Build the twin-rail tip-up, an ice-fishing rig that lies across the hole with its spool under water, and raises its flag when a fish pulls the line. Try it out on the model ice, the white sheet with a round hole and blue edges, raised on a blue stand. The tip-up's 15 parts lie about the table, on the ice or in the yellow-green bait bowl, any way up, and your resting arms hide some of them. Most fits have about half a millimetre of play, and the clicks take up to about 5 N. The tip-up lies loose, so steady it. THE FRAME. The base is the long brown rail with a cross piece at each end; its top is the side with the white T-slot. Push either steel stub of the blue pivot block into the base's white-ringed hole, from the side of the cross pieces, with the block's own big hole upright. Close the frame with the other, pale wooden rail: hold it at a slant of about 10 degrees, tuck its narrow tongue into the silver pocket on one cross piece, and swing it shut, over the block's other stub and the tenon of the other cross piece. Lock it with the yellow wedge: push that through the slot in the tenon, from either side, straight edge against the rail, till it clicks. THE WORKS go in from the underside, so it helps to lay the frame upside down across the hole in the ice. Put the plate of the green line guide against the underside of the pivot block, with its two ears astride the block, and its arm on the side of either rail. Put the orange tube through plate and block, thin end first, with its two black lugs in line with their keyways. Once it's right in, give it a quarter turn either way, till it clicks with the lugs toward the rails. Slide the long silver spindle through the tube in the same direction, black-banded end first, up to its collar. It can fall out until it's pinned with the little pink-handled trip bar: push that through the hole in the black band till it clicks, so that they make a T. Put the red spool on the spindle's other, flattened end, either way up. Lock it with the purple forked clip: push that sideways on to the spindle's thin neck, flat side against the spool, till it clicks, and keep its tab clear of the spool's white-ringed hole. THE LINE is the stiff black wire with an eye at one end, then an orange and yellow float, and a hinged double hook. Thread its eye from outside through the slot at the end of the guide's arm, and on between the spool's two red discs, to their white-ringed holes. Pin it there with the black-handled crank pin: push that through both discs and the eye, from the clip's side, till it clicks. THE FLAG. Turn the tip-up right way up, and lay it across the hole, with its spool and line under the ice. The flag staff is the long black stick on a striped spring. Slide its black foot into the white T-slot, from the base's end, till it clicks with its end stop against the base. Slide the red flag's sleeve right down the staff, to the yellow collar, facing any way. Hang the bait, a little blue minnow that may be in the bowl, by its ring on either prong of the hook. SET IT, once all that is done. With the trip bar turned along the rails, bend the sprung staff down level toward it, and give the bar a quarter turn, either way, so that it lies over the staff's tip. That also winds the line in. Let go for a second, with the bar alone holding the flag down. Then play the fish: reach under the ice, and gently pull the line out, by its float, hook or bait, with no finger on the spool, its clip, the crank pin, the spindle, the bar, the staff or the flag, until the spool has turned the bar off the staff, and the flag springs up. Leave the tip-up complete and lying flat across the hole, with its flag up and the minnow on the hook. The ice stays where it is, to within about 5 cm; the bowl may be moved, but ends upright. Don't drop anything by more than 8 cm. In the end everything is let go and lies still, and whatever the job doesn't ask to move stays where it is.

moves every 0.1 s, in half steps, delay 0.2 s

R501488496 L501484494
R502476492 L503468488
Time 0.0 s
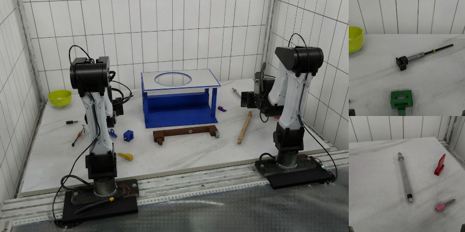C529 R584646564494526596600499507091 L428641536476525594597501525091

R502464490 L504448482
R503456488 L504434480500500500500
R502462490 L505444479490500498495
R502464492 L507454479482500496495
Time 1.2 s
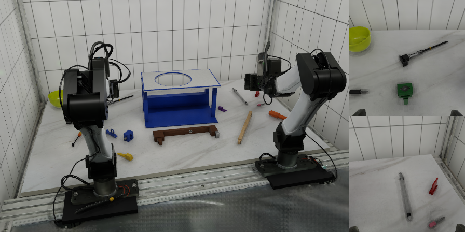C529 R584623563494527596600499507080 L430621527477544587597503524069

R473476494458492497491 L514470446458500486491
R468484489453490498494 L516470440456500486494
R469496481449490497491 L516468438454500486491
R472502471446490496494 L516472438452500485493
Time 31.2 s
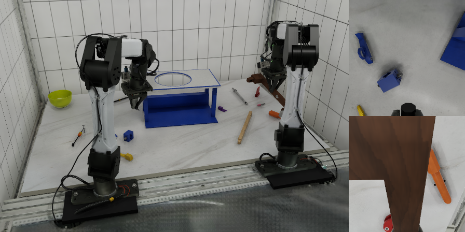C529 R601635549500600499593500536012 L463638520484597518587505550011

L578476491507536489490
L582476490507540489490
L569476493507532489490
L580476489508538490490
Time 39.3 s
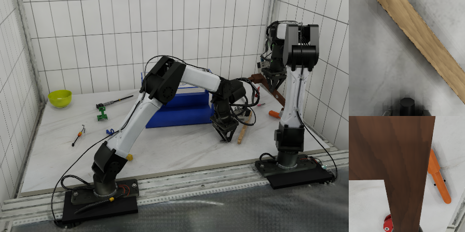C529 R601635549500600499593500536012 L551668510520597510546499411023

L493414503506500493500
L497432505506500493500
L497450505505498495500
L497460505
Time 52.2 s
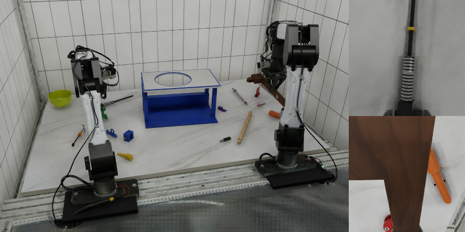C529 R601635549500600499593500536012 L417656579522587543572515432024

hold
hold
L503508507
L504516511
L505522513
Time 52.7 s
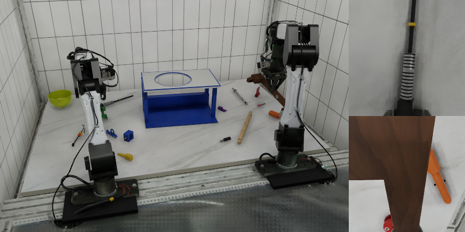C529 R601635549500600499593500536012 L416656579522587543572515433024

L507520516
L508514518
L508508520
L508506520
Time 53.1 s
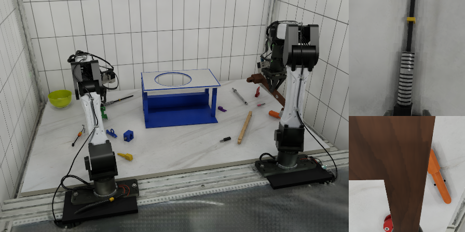C529 R601635549500600499593500536012 L416661580523588542573513433024

L506508520
L508506518
L509502514
L510498512
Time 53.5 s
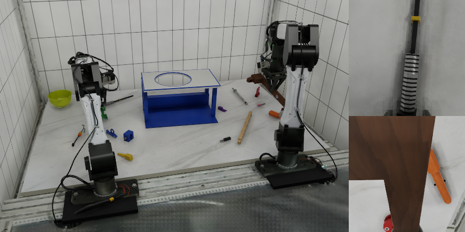C529 R601635549500600499593500536012 L416663581523588542574513433024

L510494510
L508494510
L508494510
L508494510
L508494510
L508494510
L508496508
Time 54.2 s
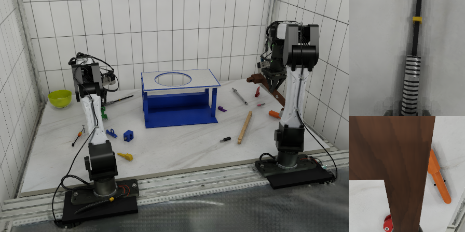C529 R601635549500600499593500536012 L416663582522588542574513434024

L508498508
L508498508
L508498508
L508498508
L509498506
L509498506
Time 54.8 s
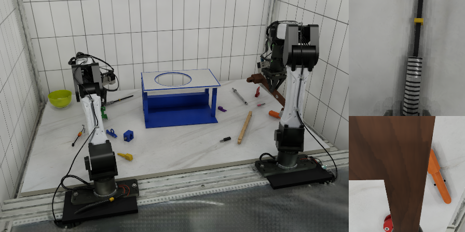C529 R601635549500600500593500536012 L416663582522588543573514434024

L509498506
L509498506
L511498507
L509498506
L509498506
L509498506
L509498506
L509498506
L511498507
L509498506
L507498506
L503498503
hold
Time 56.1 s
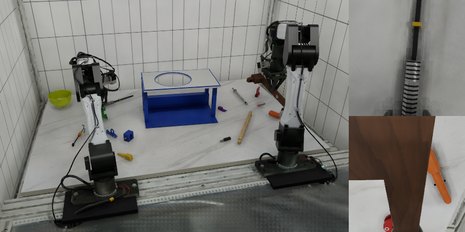C529 R601635549500600500593500536012 L417663582523587543573514433024

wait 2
L503506507
L504514509
L506518512
L506520512
L505514513
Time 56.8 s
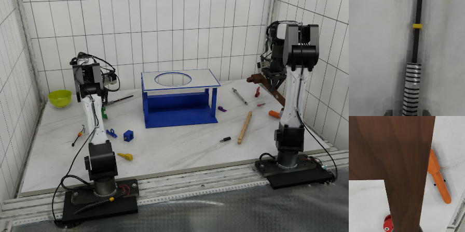C529 R601635549500600500593500536012 L417665583522587543573514433024

L503510513
L503510513
L502506509
L500504508
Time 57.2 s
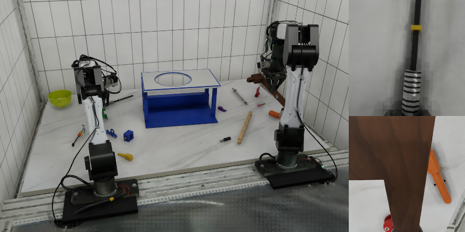C529 R601635549500600500593500536012 L418667584523588543573514433024

L501506506
L501504504
L502506500
L502506500
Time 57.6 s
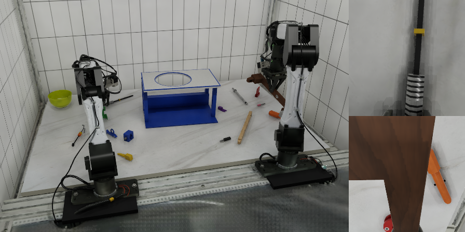C529 R601635549500600500593500536012 L418667585522587544573515433024

L502506500
L502506500
L502506500
L502506500
L502506500
L502506500
L502506500
L502506500
L502506500
L502504500
L502506500
L502504500
L500506498
L500506498
L502506498
L500506498
L500506498
L500506498
L500506498
L500502500500500500476
L500498502500500500476
L500500502500500500484
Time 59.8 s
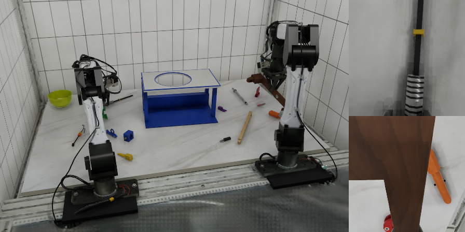C529 R601635549500600500593500536012 L418667586522587544573515433016

L500500500500500500484
L500500498498500500484
hold
L497478493
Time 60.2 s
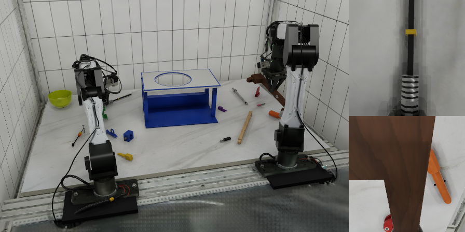C529 R601635549500600500593500536012 L418667586522587545573516434016

L496456489
L483424484501490496490
L469402481505482495490
L453388471506470491490
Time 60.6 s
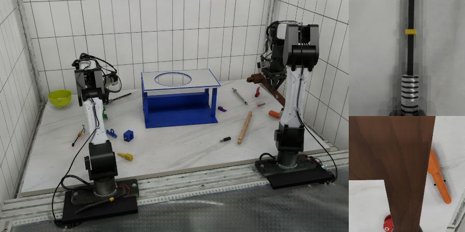C529 R601635549500600500593500536012 L418663586522587545573516434016

L434354467512460490490
L441360479518466494490
L439354478522464495490
L444362477522460493490
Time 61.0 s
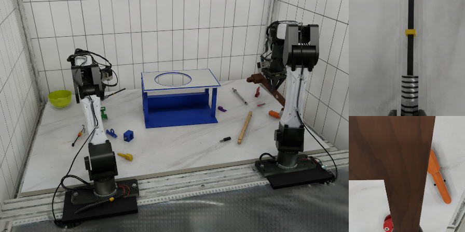C529 R601635549500600500593500536012 L411654582519586547583511446016

L444362467523456491490
L439350460527452490490
L451370473526464495490
L488364481526468495490
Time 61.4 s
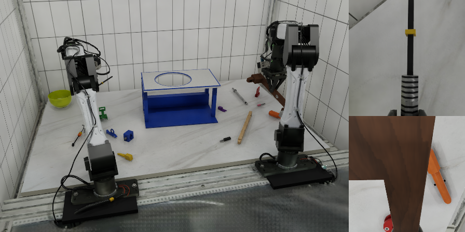C529 R601635549500600500593500536012 L404642576513583553593508464016

L528368484524472493490
L561392485518482492490
L583400496517492496490
L587412507516500500490
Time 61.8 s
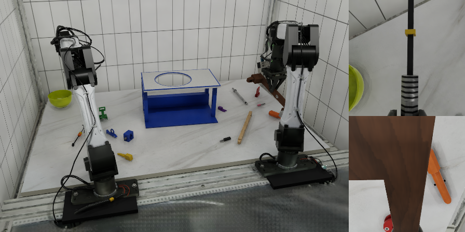C529 R601635549500600500593500536012 L404629572508580560598506479016

L556434504512500501490
L551444499510500502490
L557442494508500502490
L572438491508502502490
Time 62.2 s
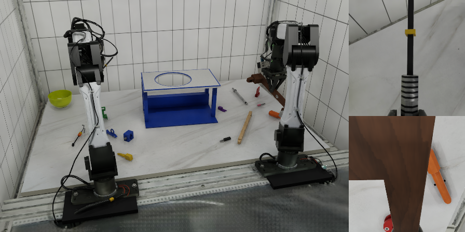C529 R601635549500600500593500536012 L418624575511578561597505476016

L558436488510504502490
L565434484510504502490
L564436480508504502490
L572438479508504502490
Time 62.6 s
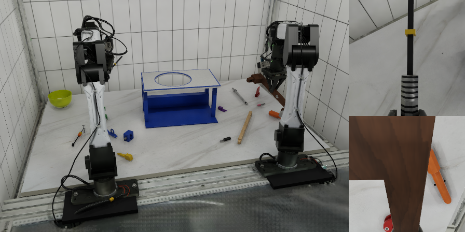C529 R601635549500600500593500536012 L430622576514578560596504473016

L551442481508502502490
L561444477506504501490
L563442473506504501490
L571440469506504501490
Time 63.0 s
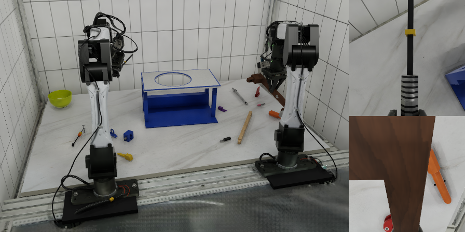C529 R601635549500600500593500536012 L439620575515579560595504470016

L551442473508502502490
L556440470508504500490
L558442468508504500490
L561444465506504499490
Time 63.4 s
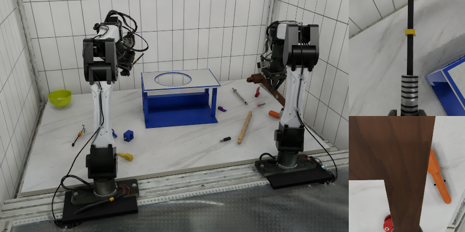C529 R601635549500600500593500536012 L452618573518579558594504465016

L548446470508502500490
L544448469508502500490
L534450469508502500490
L527450471508500500490
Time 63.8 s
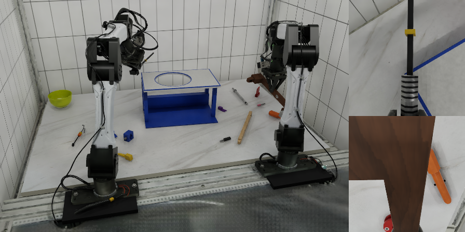C529 R601635549500600500593500536012 L463616570521580557592503462016

L522448474508500500490
L518450475508500500490
L515452477508500500490
L511450478510500500490
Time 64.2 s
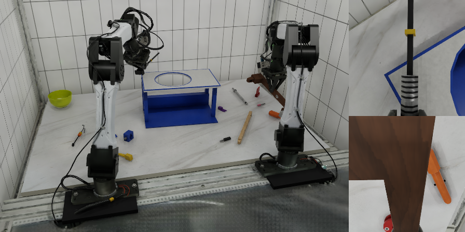C529 R601635549500600500593500536012 L467616568521580556592503461016

L509448477510500500490
L509450477510500500490
L511450478510500500490
L506454481508500500490
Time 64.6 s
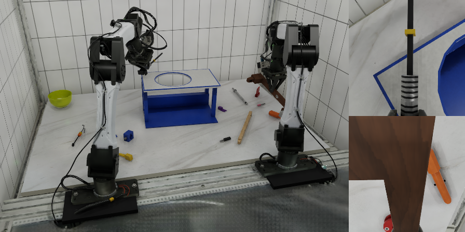C529 R601635549500600500593500536012 L470615567522580556592503460016

L500456482508500500490
L495456485508498500490
L495454487510498500490
L495454487510498500490
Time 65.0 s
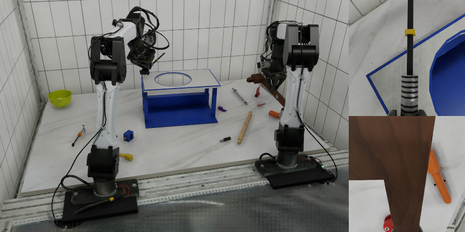C529 R601635549500600500593500536012 L472615566522580555591503459016

L494454488510498500490
L495454487510500500490
L495454487510500500490
L495454487510500500490
L494452488510500500490
L494452488510500500490
L496452489510500500490
L496452489513500499490
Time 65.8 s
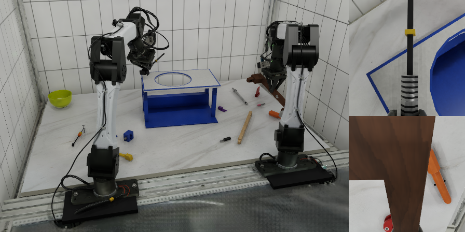C529 R601635549500600500593500536012 L472615566522581555591503460016

L496450491513500499490
L496450491513500499490
L496450491513500499490
L496450491513500499490
L496450491513500499490
L496454491512500501490
L497470495508500500490
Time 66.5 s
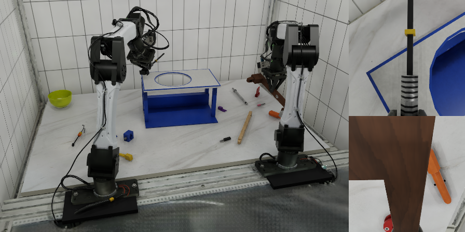C529 R601635549500600500593500536012 L471614565522580555591503460016

L498490500
L499508504
L499510504
L499510506
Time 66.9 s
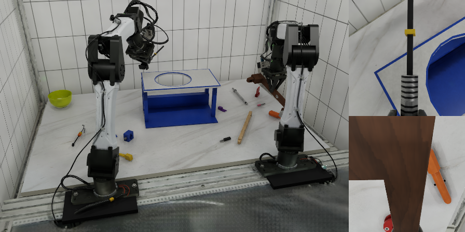C529 R601635549500600500593500536012 L471607564522577559591504460016

L499510506
L526506492498502502490
L552500479498506502490
L575496468498508500490
L556496471498506500490
L550494468498504500490
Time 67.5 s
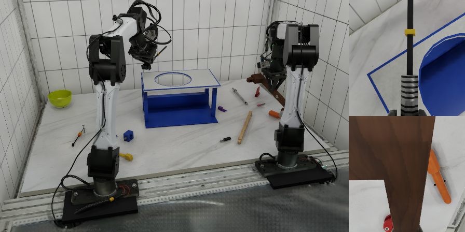C529 R601635549500600500593500536012 L478607562524578558590504457016

L551496466496502499490
L561498458494504501490
L549502466494502501490
L551506466494502501490
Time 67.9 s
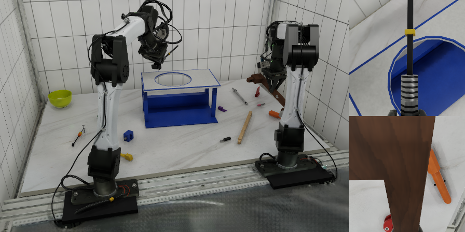C529 R601635549500600500593500536012 L488605557527577557588504453016

L553508467492498498490
L564508463492498498490
L547510472492498498490
L551514475490496498490
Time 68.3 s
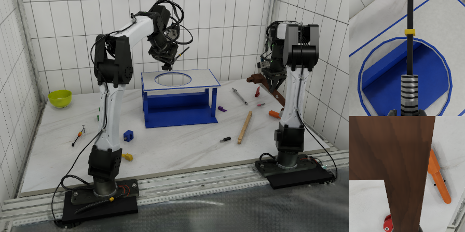C529 R601635549500600500593500536012 L497605552530578555587502450016

L556520478489492495490
L566524480487490495490
L554524488490492498490
L558538490486490499490
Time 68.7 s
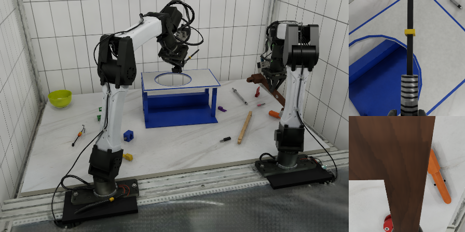C529 R601635549500600500593500536012 L509605546533579552586497450016

L559552493484488500490
L569558493482486498490
L552552495485488501490
L554552488485488501490
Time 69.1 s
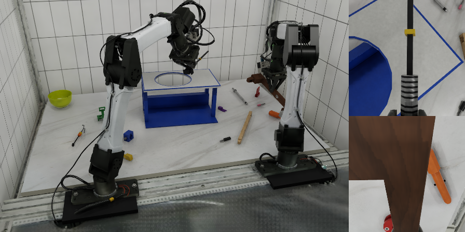C529 R601635549500600500593500536012 L519607543534580550587492452016

L556548486485486501490
L568552482484484498490
L550550489487488501490
L551556481485488503490
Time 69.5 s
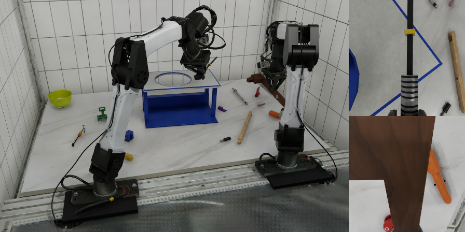C529 R601635549500600500593500536012 L530610539535581547589487455016

L552556479485486503490
L563560477485484503490
L547556484488488506490
L548562480488490506490
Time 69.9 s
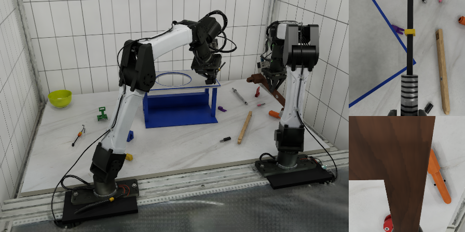C529 R601635549500600500593500536012 L539614534535583544590483459016

L546568479488490506490
L556574480490488506490
L541564491492490506490
L543574499496496509490
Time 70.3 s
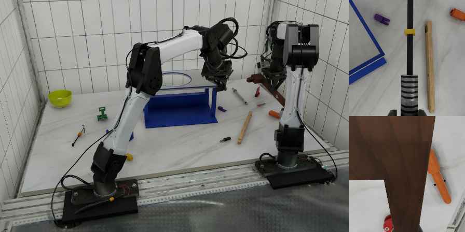C529 R601635549500600500593500536012 L546619529535585541590481462016

L536584512500500510490
L538596521501502513490
L532610530505506515490
L523620536506512520490
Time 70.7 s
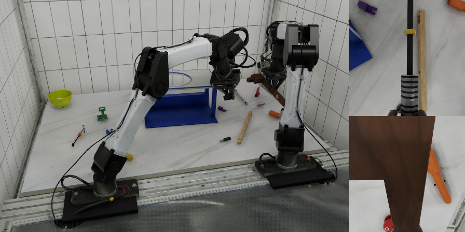C529 R601635549500600500593500536012 L554628526533586538591482462016

L516614538508516520490
L508616539508518520490
L501620539508520520490
L498610534508516520490
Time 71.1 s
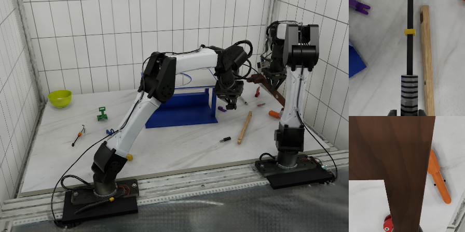C529 R601635549500600500593500536012 L558640530531587538589488456016

L494604536506514518490
L493594533507512516490
L490590526505510515490
L488586524503508515490
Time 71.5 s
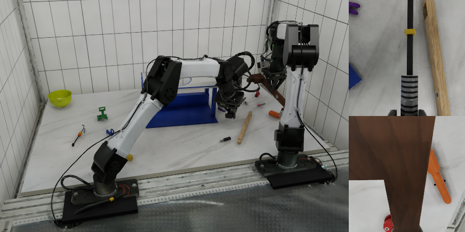C529 R601635549500600500593500536012 L558650533529587539586493450016

L490582518501506513490
L489578514501504513490
L487574511499502512490
L487570511499500512490
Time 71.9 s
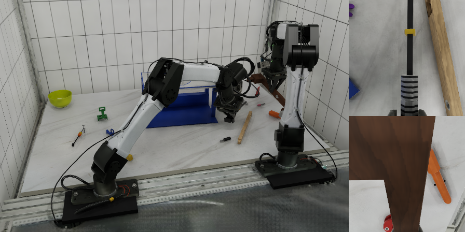C529 R601635549500600500593500536012 L558656534529587539584496447016

L487570511500500510490
L486572509497500512490
L484570507497500512490
L486562509497500512490
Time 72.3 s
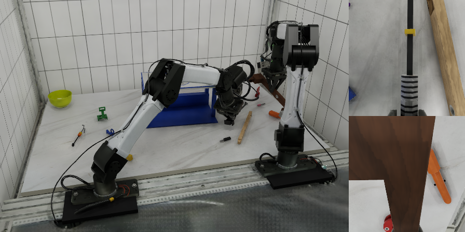C529 R601635549500600500593500536012 L559659535529587539584496446016

L486556509500500510490
L484554509498500510490
L484554507497500512490
L484550507497500512490
